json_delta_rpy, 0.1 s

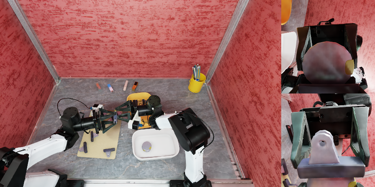R 297 44 213, -15 99 3, 28 1 96, 50. L 260 65 223, 26 -96 -8, 23 -1 97, 58. Camera -128 -62 888, 63 0 -77, 0 -100 0

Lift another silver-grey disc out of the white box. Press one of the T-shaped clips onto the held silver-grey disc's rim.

{"right": {"rotation": {"roll": 0.2, "pitch": 0.1, "yaw": -0.1}, "grip": 0.48}, "left": {"position": {"x": -0.2, "y": 0.1, "z": 0.5}, "grip": 0.19}}
